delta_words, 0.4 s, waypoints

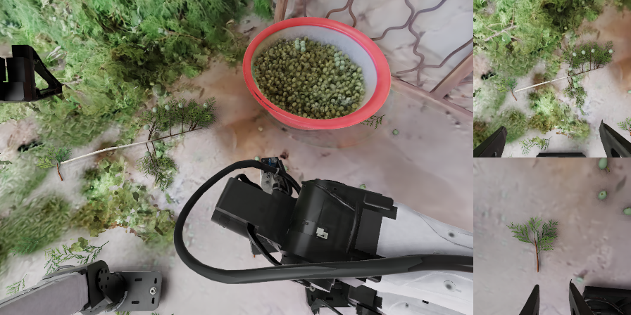R 70 450 60, -1 98 19, 99 -2 13, 28. L -299 253 217, 0 89 45, 100 -2 3, 92. Camera 564, 1 91 41, 100 -1 0

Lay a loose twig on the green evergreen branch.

R left 30 down 67 near 25 tipnear 2 open 1
